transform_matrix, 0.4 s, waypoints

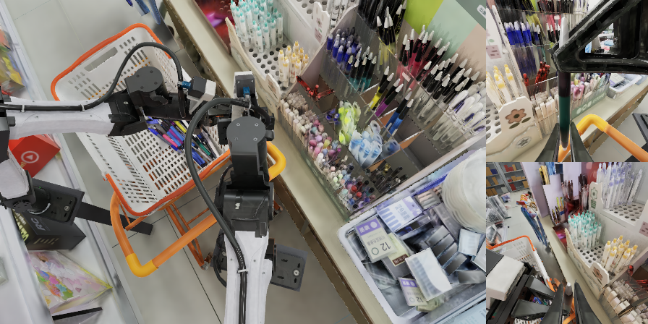R 289 -216 283, 88 37 -31, 35 -93 -12, 10. L 289 -195 207, 16 -98 -14, -99 -17 1, 10. Camera 1 -371 900, 25 18 -95, 26 -96 -11
right matrix: 0.333 0.348 0.876 0.289 0.002 -0.930 0.369 -0.216 0.943 -0.121 -0.311 0.283; gripper: 0.010
left matrix: 0.031 -0.986 0.164 0.289 -0.136 -0.167 -0.976 -0.195 0.990 0.008 -0.140 0.207; gripper: 0.010

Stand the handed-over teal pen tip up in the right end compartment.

right matrix: 0.343 0.355 0.869 0.288 0.002 -0.926 0.377 -0.215 0.939 -0.128 -0.319 0.279; gripper: 0.003
left matrix: 0.036 -0.985 0.169 0.289 -0.132 -0.172 -0.976 -0.194 0.991 0.013 -0.137 0.208; gripper: 0.028
